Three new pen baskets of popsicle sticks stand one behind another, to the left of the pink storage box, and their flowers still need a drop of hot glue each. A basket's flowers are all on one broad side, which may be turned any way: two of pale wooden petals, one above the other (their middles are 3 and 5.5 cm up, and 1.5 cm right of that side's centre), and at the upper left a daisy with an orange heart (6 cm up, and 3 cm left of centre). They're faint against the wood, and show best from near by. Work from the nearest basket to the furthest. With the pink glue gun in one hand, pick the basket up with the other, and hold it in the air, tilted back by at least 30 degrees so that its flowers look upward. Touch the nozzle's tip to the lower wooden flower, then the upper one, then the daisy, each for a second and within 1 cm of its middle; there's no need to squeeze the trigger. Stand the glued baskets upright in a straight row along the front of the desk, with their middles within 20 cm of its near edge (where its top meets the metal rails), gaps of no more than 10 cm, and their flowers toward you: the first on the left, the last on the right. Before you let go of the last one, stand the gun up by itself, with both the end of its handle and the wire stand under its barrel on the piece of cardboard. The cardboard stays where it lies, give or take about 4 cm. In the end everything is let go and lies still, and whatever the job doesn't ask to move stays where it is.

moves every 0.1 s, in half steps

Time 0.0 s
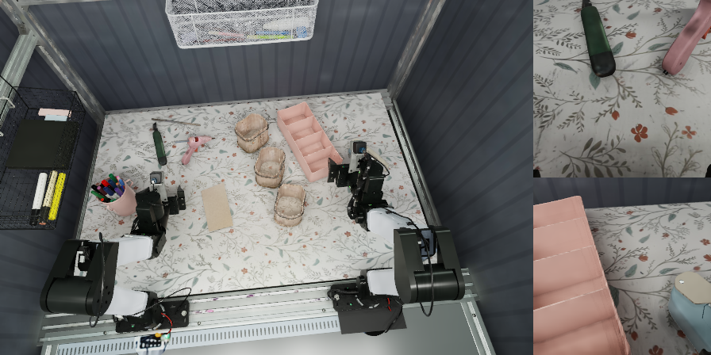C563 R556709372488540591599507510094 L411722357485546588599513510094

R500472496500500500460 L509478500500500500460
R501446490500500500460 L517456502500500500460
R496402477499494498469 L542426518498508517475
R491366468500488496489 L557404537495514532495
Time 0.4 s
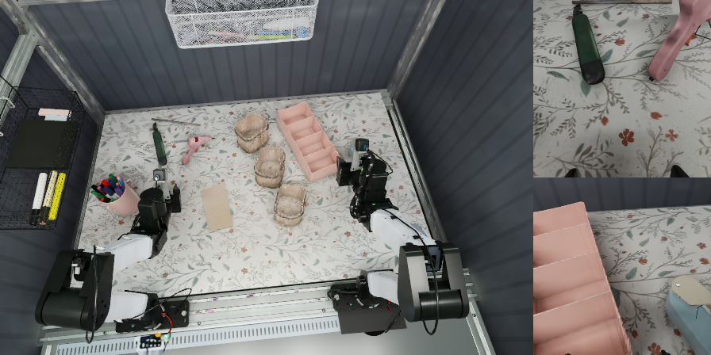C563 R556704370488541590599507510050 L415719357487547587599514507053

R471376440489470488495 L565428551487522558500
R456410412475454480500 L562466550478526579500
R436454382462432473500 L555500549470528594500
R423476362458416471500 L552516551467530601500
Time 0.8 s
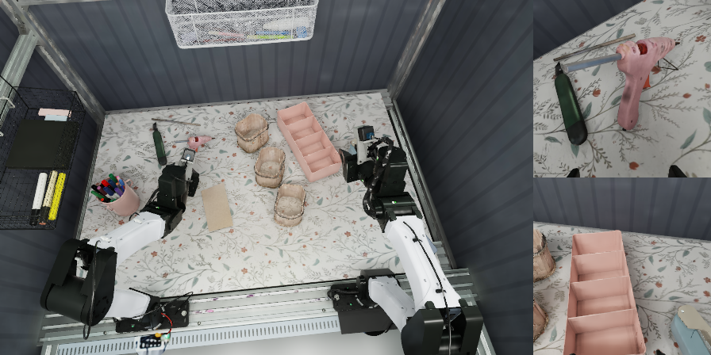C563 R550679360473543586595498531045 L431708369487548587587547487051

R415480348461406476500 L549506555469530604500
R410476342468402484500 L551494559473532604500
R414476351476408493500 L550490557474530601500
R421476363482416501500 L548492553475530599500
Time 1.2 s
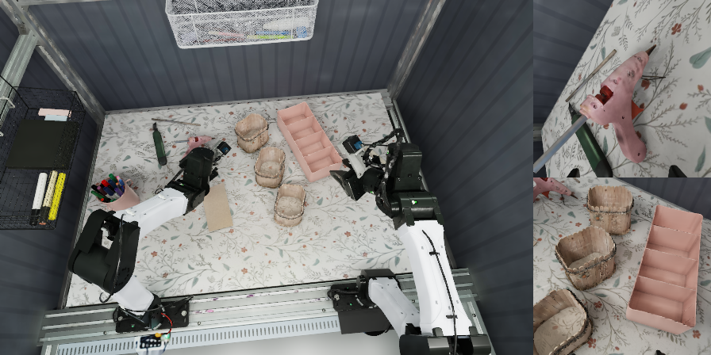C563 R541673344449556565577496564045 L441708378481550584557575468051

R438480388489434504500 L536496544476524589500
R452480410493448508500 L528496537478520579500
R469484440495466507500 L516498525482514563500
R478486460498478505500 L511496519486510549500
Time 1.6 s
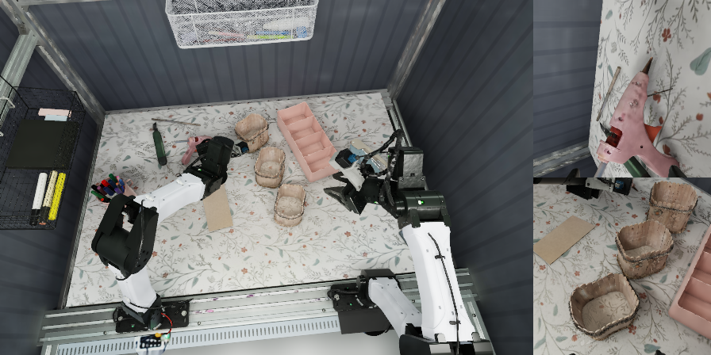C563 R534672331433559546557500582045 L449708386473550582518587453051

R486486476500486504500 L500498509491504533500
R490488483501490506500 L497498504494500522500
R490486487501492506500 L494498501498498513500
R491486489501492506500 L497496502499498507500
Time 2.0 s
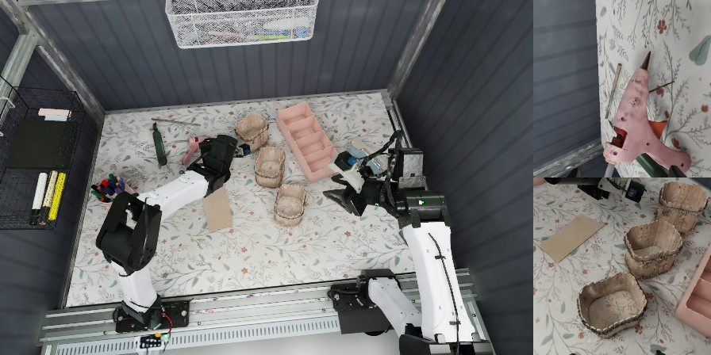C563 R533671329431558544555501584045 L449708387470550581509586450051

R492486490502494503500 L499496503
R496490493 L499496503
R498496497 L499496503
hold
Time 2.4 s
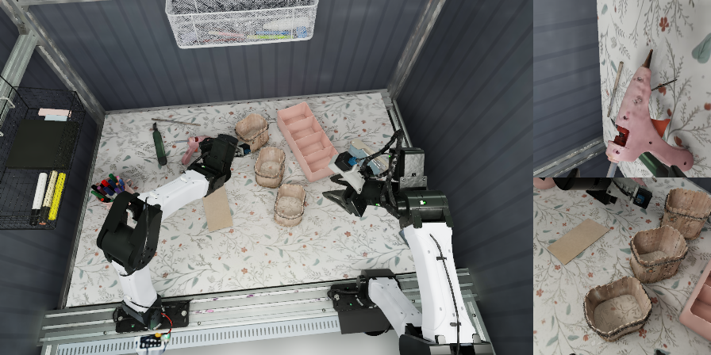C563 R532670329430557543553502585045 L449708387469550581508586450051

hold
hold
hold
hold
R496518509485508494500 L492510511496508509500
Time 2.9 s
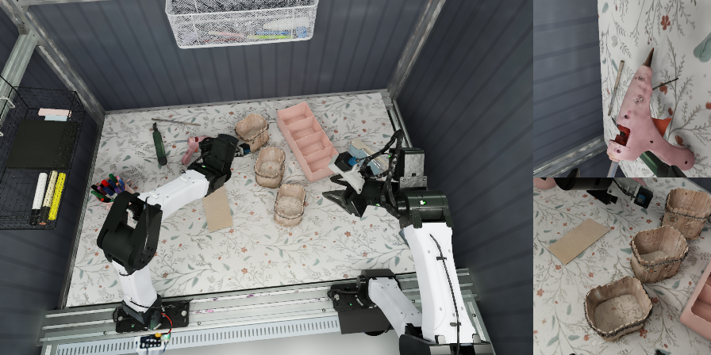C563 R532670328430557542553502585045 L448708387468549581508587450051

R490538519472516491500 L484522520495516519500
R483570535452532476500 L473538538491526533500
R483598551438548466500 L463552553490534540500
R484614566440566454500 L461560558490532535500
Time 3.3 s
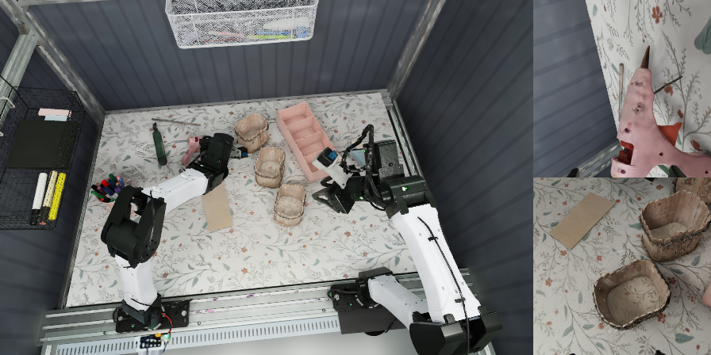C563 R526680331439573531559516579045 L445713392468548582488583446051

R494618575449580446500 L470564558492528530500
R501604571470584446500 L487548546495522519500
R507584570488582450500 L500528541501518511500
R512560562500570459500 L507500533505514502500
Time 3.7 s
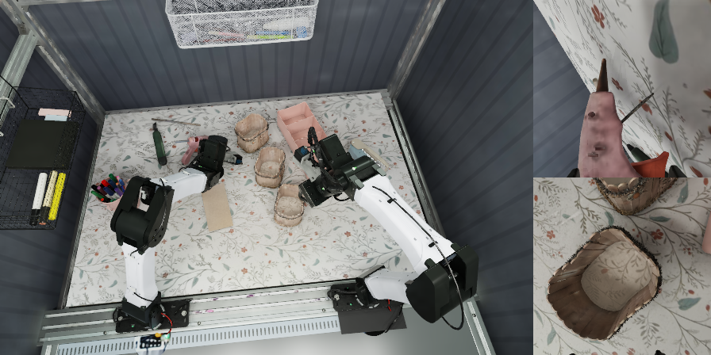C563 R522696337466591524580514558045 L441724397469551580473577441051

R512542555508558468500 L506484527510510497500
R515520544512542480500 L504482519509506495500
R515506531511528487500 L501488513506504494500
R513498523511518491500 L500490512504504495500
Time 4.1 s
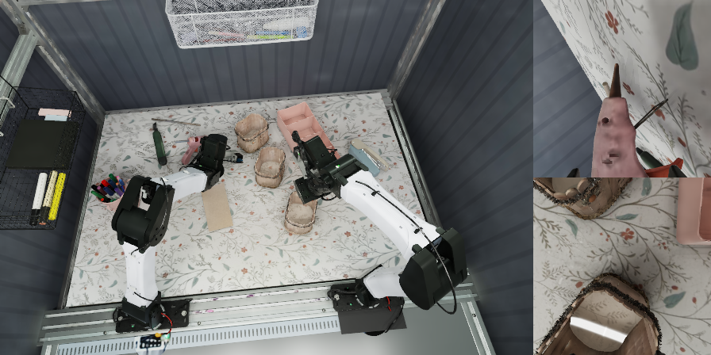C563 R522701341482594529591505541045 L442723399470549582471577444051

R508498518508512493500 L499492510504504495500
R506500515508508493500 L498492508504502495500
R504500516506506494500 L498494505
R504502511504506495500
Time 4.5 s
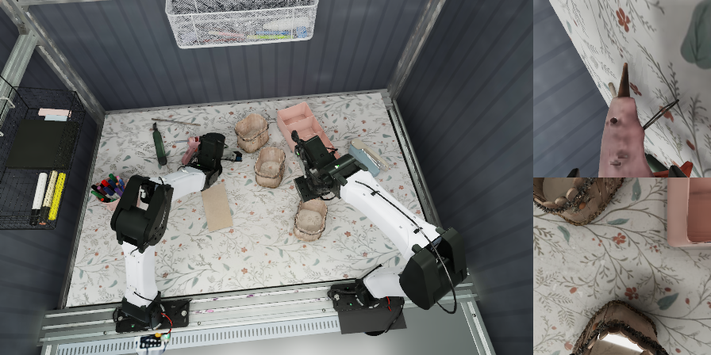C563 R523701343485594532593502537045 L441722400472548583472579445051

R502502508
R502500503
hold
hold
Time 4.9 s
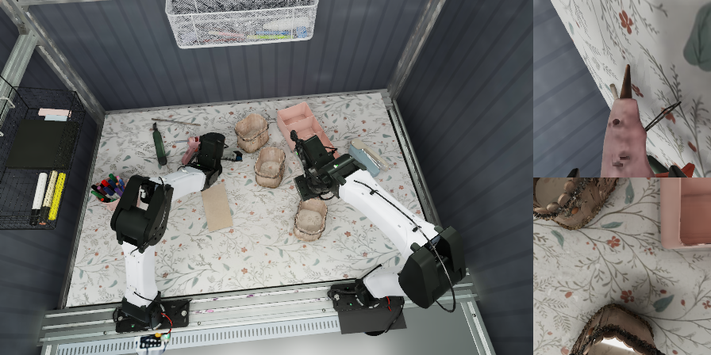C563 R523701344487593533593501536045 L441722400473548584472579446051

hold
hold
R510502481494514501500 L495506507499498498494
R521502461488530502500 L491510517501498497494
R541502429479554500500 L488514523
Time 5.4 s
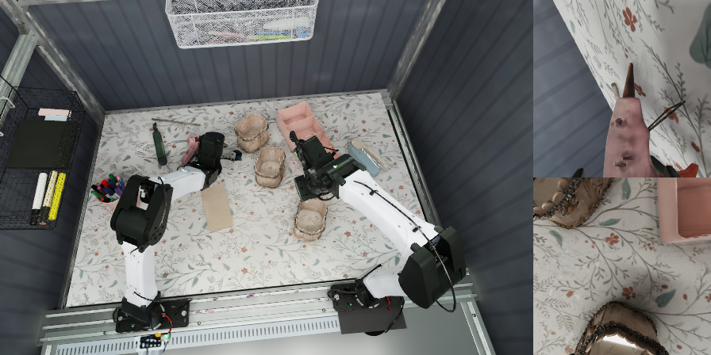C563 R524701342488594532596503528045 L441722401473547584473580446045

R560500402475572500500 L487522526501496497500
R569502393473578497500 L490526526
R573508393474578494500 L494524526
R564514409476566490500 L494520526
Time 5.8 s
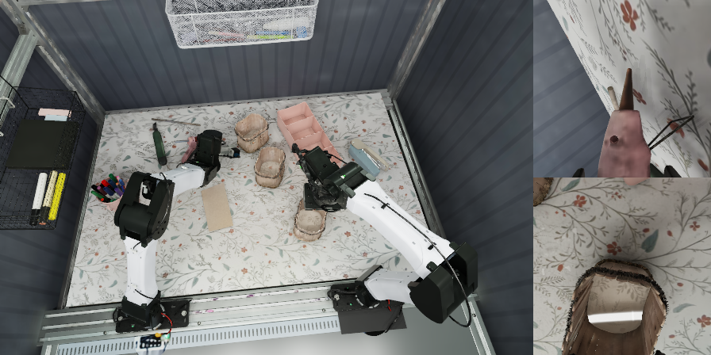C563 R530699330496596526600506495045 L439725405471548583474580445045

R557518425481552490500 L495518524
R543514446485534490500 L496514518
R534512463491522491500 L500510512
R525510475493512492500 L501508506
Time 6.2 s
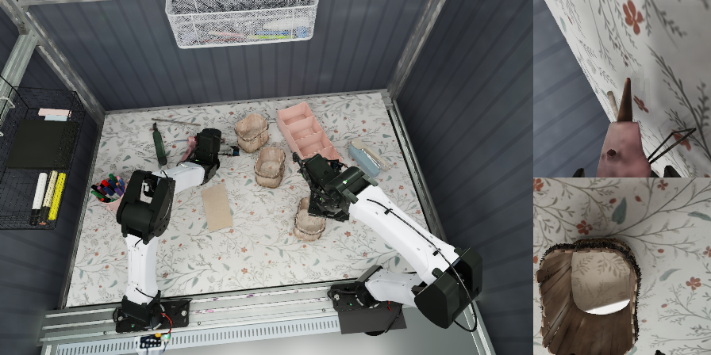C563 R534700325501598521597504478045 L438726407472548583475580446045

R521508479494506494500 L501506506
R521508479494502494500 L501506506
R519508480494502494500 L500506504
R516508484496500493500 L500506504
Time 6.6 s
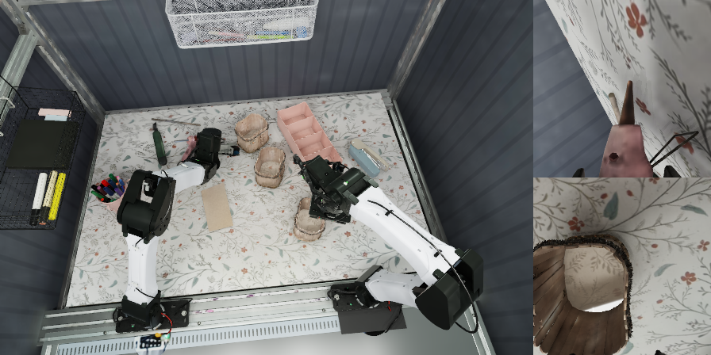C563 R535701324502598520597502476045 L438726407472547583475580446045

R512504489 L498506501
R506502494 L498504501
hold
hold
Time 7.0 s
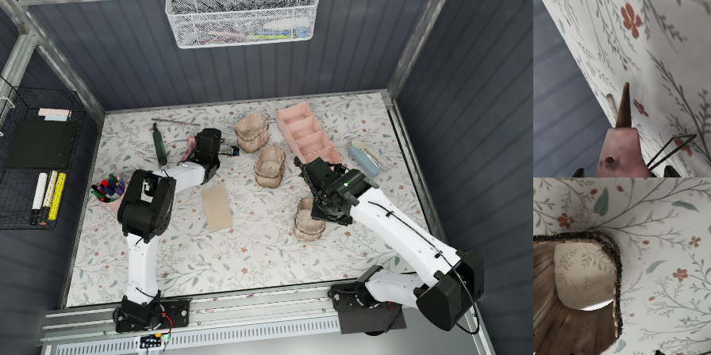C563 R536701322505598519597500475045 L438726408472548583474580446045

hold
hold
R498524505 L502500499500500500460
R500548512 L502500499500500500460
R499574519501502502500 L498506497497500499474
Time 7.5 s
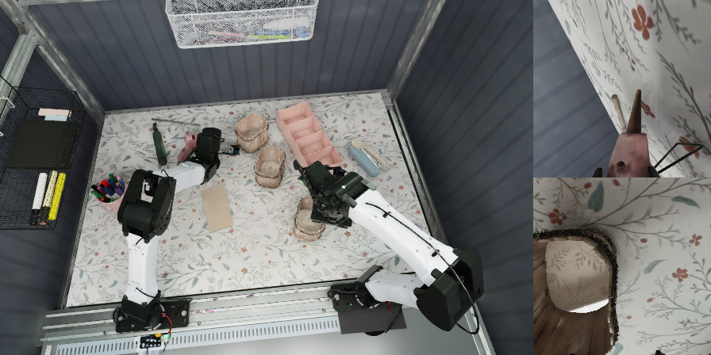C563 R537706321506598517597498476045 L438726408472547584475581447025

R494584531 L497506495497500499476
R490578535505500504500 L499506494497500499476
R488568536506498506500 L497506495497500499476
R487548535507498508500 L497506495
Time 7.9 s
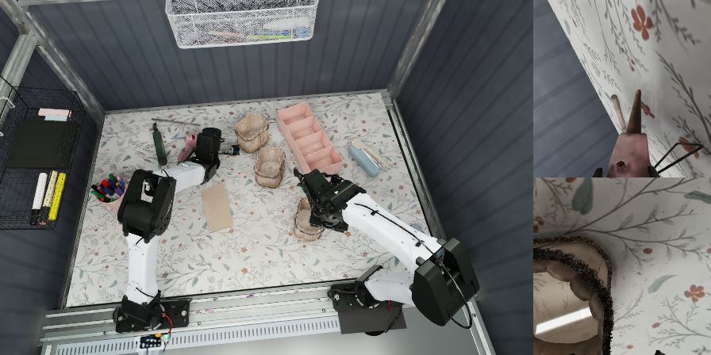C563 R538718323507598516597497474045 L438726408472547584475581447025

R488536532506498506500 L497506495
R489522525505496504500 L497506495
R489514518502496503500 L497506495
R492508511 L497506495
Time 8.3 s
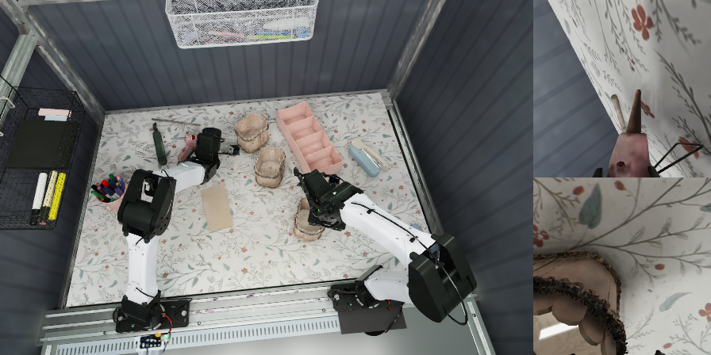C563 R537721325506598519597499474045 L438726408472547584475581447025

R496506509 L497506495
R497506506 L497506495
R497506506 L497506495
R496506505 L497506495
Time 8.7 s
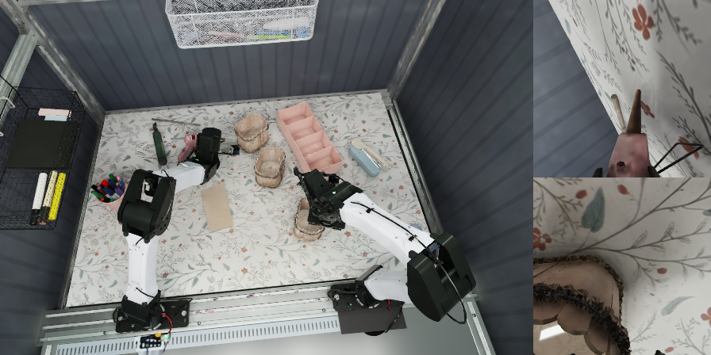C563 R537722326506598519597499475045 L438726408472547584475581447025

R497504502 L497504495
L497506495
L498506497
L498504497
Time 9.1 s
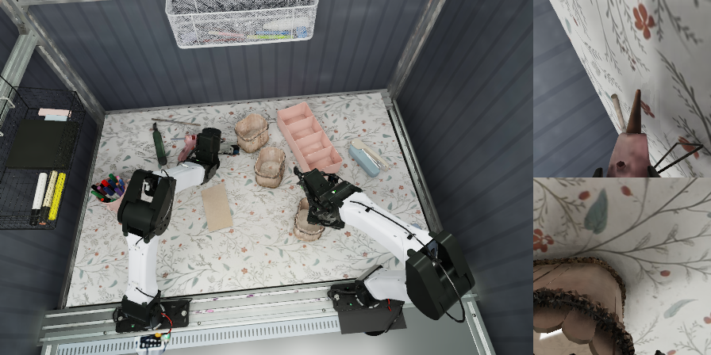C563 R537722326505598519597500476045 L438726408472546584476581447025

L498506497
L498504497
L498504497
L498504497
L498504497
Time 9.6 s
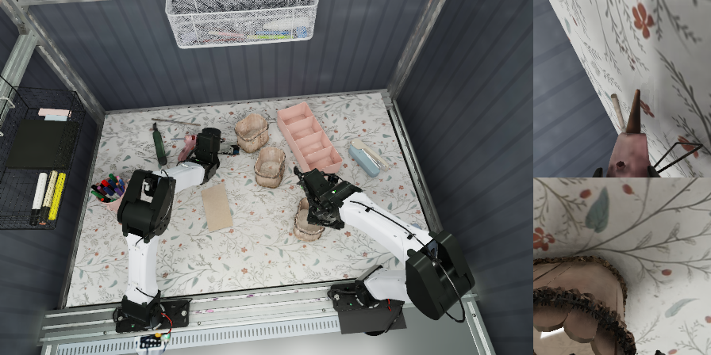C563 R536722326505598519597500476045 L438726408472547584475581447025

L500504496
L499504498
L499504498497500504519
L501504497499500503519
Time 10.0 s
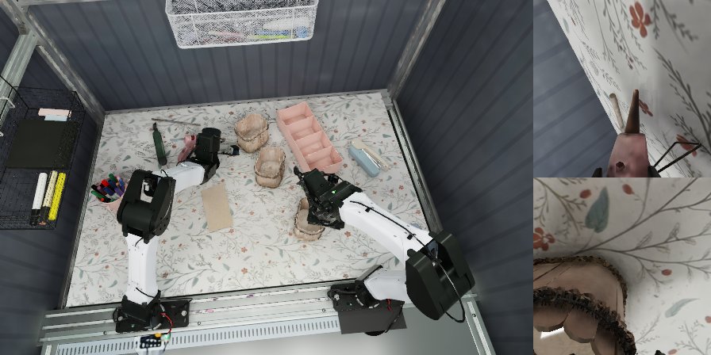C563 R536722326505598519597500476045 L438727407472548583475580445034

L501504497498500501517
L505490509
L505490509
L505490509
L500488509510498497500
L498486508513496495500
L493486508516490496500
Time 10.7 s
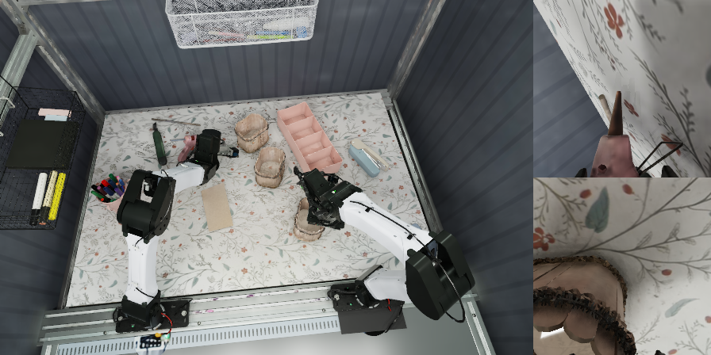C563 R536722326505598519597500476045 L438728407472549583474579444042

L490486510520486498500
L486486512517486497500
L488488516517488497500
L491490517514490497500
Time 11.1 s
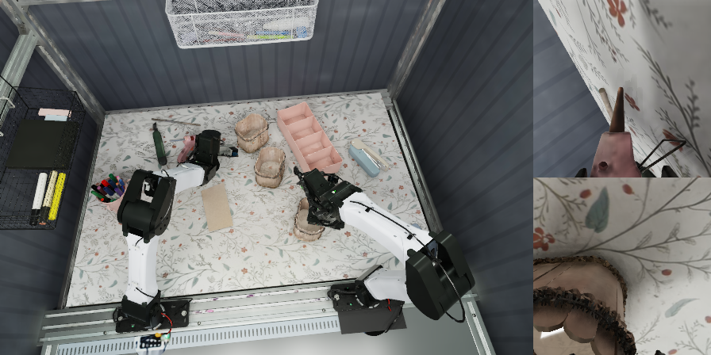C563 R536722326505598519597500476045 L436727407469547583475580445042

L492490518514492497500
L494490517513492495500
L494490517511492496500
L493490516511494496500
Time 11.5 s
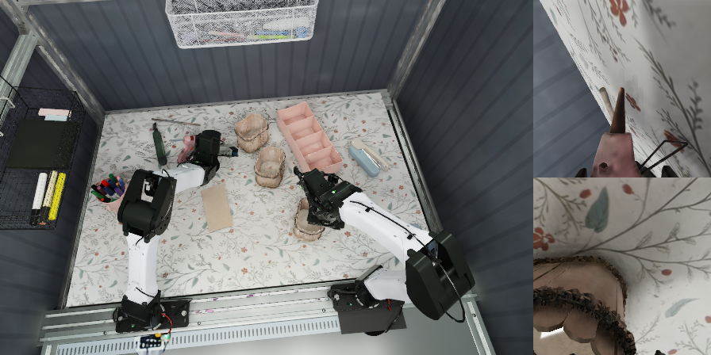C563 R536722326505598518597500476045 L436727407469547583476580446042

L493490516511494496500
L494490515511494496500
L494490515511494496500
L497490511508496498500
